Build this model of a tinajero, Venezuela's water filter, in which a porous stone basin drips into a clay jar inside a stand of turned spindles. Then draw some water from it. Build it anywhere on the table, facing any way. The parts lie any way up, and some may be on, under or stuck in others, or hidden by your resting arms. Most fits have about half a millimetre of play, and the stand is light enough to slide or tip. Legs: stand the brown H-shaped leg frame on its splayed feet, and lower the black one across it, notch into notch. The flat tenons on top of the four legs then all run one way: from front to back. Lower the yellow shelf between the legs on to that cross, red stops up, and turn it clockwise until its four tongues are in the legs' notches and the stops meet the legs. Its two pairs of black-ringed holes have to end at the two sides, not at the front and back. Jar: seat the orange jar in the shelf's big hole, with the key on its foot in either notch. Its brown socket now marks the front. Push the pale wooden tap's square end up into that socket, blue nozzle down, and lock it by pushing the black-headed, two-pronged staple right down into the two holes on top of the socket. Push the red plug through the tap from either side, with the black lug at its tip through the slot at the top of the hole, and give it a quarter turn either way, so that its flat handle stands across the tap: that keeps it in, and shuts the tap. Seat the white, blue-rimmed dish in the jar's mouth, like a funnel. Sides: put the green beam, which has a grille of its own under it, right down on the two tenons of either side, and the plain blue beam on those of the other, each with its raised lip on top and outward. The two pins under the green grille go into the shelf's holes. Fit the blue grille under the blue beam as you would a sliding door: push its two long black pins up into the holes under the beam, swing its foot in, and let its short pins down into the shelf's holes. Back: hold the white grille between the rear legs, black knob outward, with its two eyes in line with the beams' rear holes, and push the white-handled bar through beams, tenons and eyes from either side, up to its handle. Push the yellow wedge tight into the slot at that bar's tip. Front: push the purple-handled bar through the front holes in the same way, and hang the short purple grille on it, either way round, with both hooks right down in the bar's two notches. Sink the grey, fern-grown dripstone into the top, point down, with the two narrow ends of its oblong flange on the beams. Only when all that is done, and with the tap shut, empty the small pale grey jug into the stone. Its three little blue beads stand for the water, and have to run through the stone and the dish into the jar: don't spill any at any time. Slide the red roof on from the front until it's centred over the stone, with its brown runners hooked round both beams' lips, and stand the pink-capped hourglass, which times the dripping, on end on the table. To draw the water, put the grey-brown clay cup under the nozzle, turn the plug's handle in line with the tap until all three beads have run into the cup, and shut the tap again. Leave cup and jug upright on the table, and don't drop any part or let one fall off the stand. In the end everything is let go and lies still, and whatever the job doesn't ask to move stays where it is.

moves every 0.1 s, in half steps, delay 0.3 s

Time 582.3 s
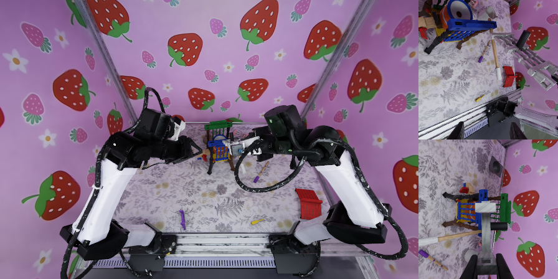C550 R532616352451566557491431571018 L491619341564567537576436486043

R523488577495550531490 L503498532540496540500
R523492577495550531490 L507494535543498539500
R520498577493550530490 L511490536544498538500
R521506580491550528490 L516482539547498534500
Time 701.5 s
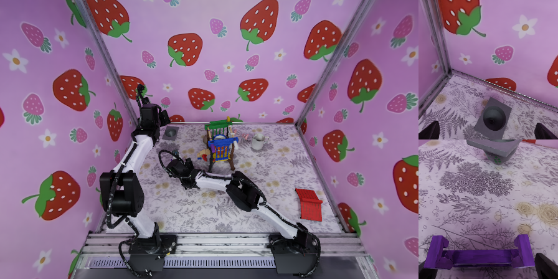C550 R456712386464553577590499543094 L431648419476541588594488531090

R519416444508490493500
R522418449509484482500
R528414459510478470500
R536414462510474460500
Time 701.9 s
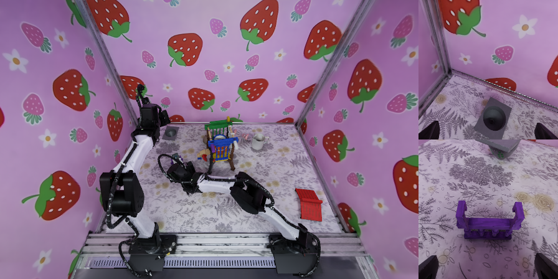C550 R458704377462553576589498546094 L431648419476541588594488531090

R533442469508478466500
R537446467506476462500
R539446467505472459500
R535460469504476464500
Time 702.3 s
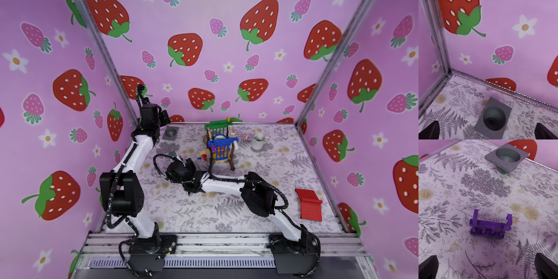C550 R460689373460553575583486554094 L431648419476541588594487531090

R541442471505474466500
R546430472508474466500
R543440475505476469500
R549434477508474469500
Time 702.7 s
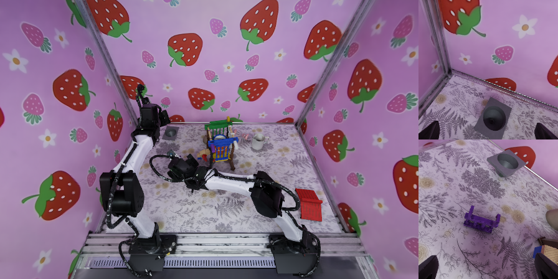C550 R464682370461557573574473561094 L431648419476541588594487531090

R554432478509472467500
R549440477508474469500
R558436478508474469500
R565436479509474467500
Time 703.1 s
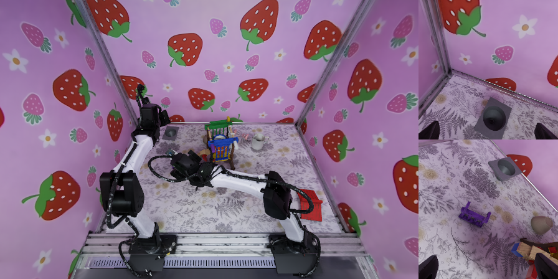C550 R469673367460559570562461568094 L431648419476541588594487531090

R565444483508476469500
R570440482511476468500
R573442482510474466500
R571450481509476467500
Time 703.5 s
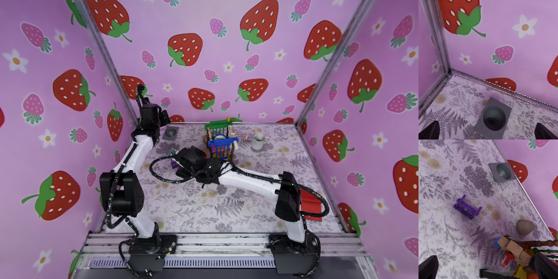C550 R476662364460561569548450572094 L431648419476541588594487531090

R577452483509476467500 L504490495501498498500
R583452482512476467500 L509482492
R580456482511476468500 L508476489503496500500
R586462481512476467500 L517490473504488498500
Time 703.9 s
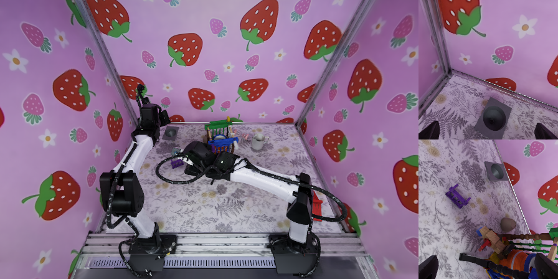C550 R485653363460562568533441573094 L431648419476541588594487531090

R587470482512476464500 L528506459504484498500
R585482483512476464500 L528516451505482496500
R584486487512478464500 L525526442505480496500
R586490488513478465500 L521530441509476494500
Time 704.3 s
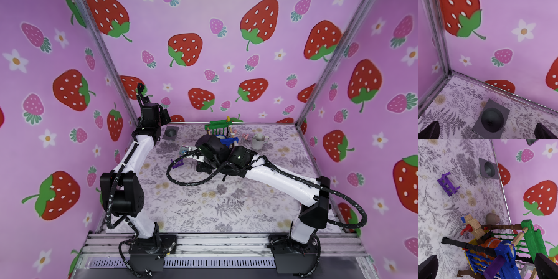C550 R496643362460560569519432570094 L434647418474540588593486534090

R583494492513478465500 L524536441511476496500
R578506503515480466500 L525540442510478497500
R569514511517482467500 L522542444510480497500
R563524519518484469500 L520544443508480496500
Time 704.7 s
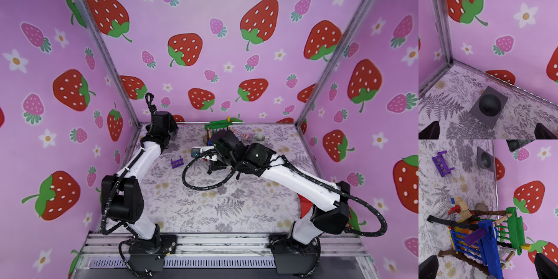C550 R508638361463560571503425566094 L441655410469541586590485540090

R539518514514486478500 L508522456510484497500
R517520520513488485500 L509524457508486499500
R503526527512490491500 L510530453507488498500
R498540536510492493500 L520548443503490500500
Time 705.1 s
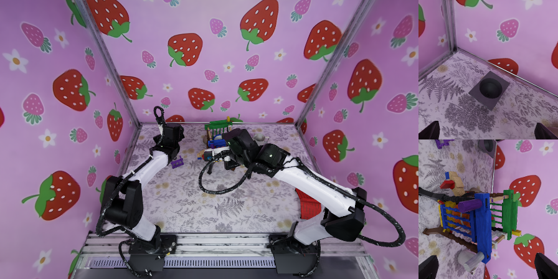C550 R519640364468560573488421560094 L447665403464541584588484545090

R498538533506494495500 L522558439502492501500
R491530528506496499500 L519558440500492503500
R486530522 L515558442500492503500
R487532515 L506532458503492502500
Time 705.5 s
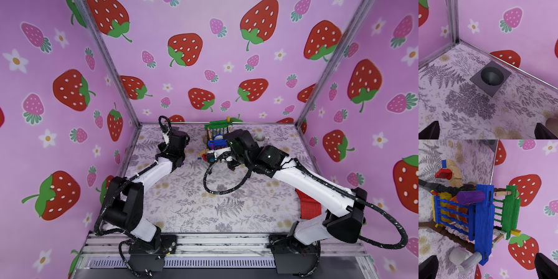C550 R520644369469558575483419555094 L451674397463542583587484547090

R490532510 L505536459500492503500
R494526505 L506546455499494504500
R498522503 L512568444495496506500
R499524502496498495500 L504558454494496508500
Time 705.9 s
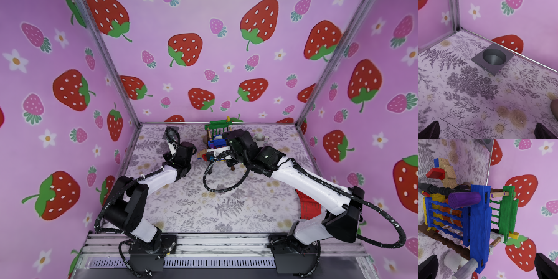C550 R518645371467555577484417553094 L455681391462542582587485548090

R499526502496498495500 L501562458491498508500
R499524502496498495500 L500566460491498508500
R500518500 L503580452489500512500
R500506500 L498564462490500510500
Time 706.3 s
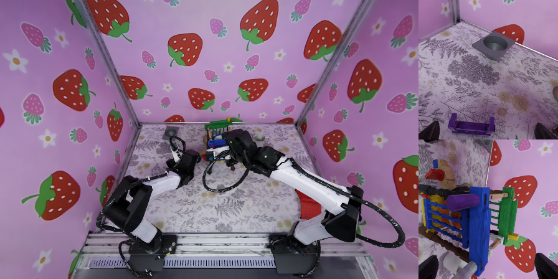C550 R518646372467555577484417553094 L459689386462543582587488547090

L493554470492500511500
L487544478494500508500
L487550478493500510500
L488550476490502510500
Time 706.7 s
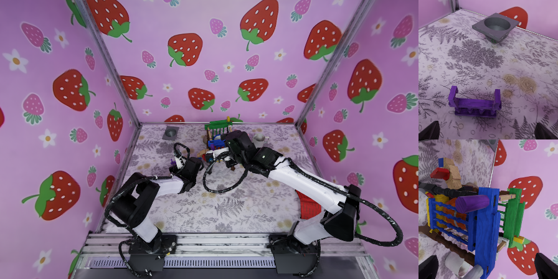C550 R518648372467557575482418554094 L461699381463546581589492545090

L490540480493502510500
L487530483493502510500
L485528487493502510500
L481528489493502510500
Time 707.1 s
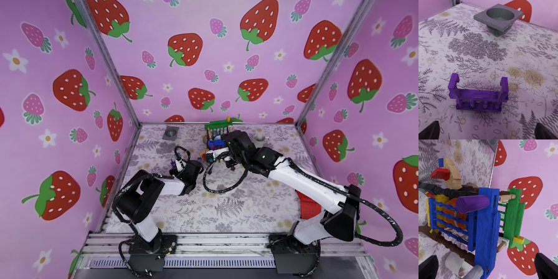C550 R518648372467557575482418554094 L460704380462547580589494545090

L478532489491502508500
L478532489491502508500
L478530489491502508500
L482524487492502507500
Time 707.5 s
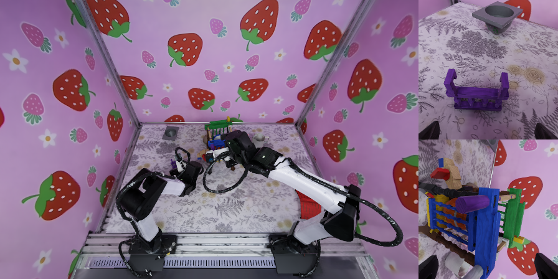C550 R518648372467557575482418554094 L460706381463546581590495544090

L485520484492502507500
L485518484492500507500
L485518484491500508500
L485520484491500508500
